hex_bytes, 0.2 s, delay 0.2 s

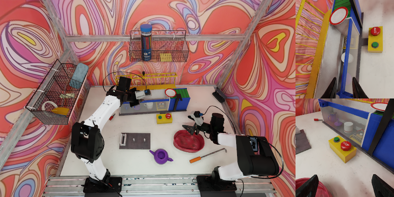R 251 777 450, -77 33 54, 58 1 81, 82. L -36 663 551, 58 67 47, 20 44 -88, 27. Camera 891, 0 77 64, 100 0 0

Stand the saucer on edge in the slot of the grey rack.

80080080080080080018A92380882581F82E9AEB6A
